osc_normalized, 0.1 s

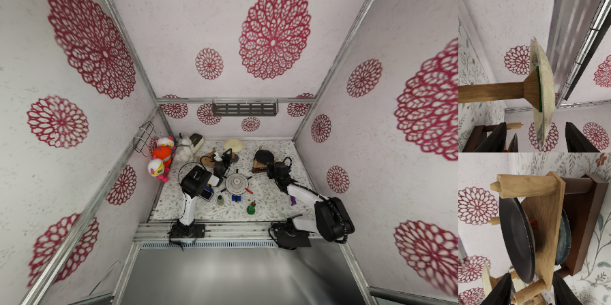R 373 -224 136, 86 11 -50, -49 -8 -87, 41. L 475 44 169, 91 -39 11, -11 4 99, 60. Camera -129 58 897, 64 0 -77, -1 -100 -1

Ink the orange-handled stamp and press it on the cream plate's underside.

[0.000, 0.000, 0.000, 0.000, 0.000, 0.000, 0.09, -0.066, 0.030, 0.018, -0.001, -0.007, 0.001, -0.30]
